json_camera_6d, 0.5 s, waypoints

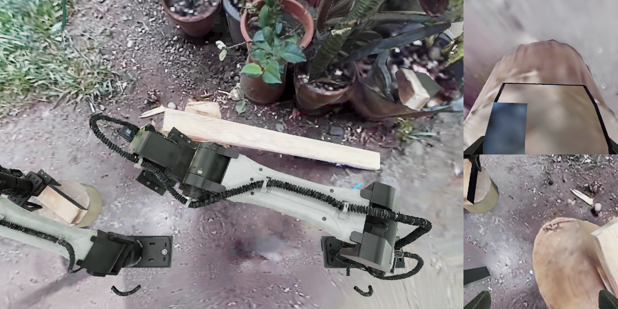R -167 9 576, -53 -9 84, 52 -82 24, 87. L -629 138 847, 13 36 92, 54 -81 23, 87. Camera 972, 0 -28 -96
{"right": {"position": [-0.167, 0.009, 0.576], "rotation": [-0.667, -0.566, -0.484, 0.522, -0.819, 0.239], "gripper": 0.087}, "left": {"position": [-0.629, 0.138, 0.847], "rotation": [-0.831, -0.468, 0.300, 0.540, -0.808, 0.235], "gripper": 0.087}}

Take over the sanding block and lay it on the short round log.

{"right": {"position": [-0.167, 0.009, 0.577], "rotation": [-0.667, -0.566, -0.484, 0.522, -0.819, 0.239], "gripper": 0.088}, "left": {"position": [-0.626, 0.108, 0.742], "rotation": [-0.831, -0.466, 0.304, 0.540, -0.809, 0.234], "gripper": 0.088}}
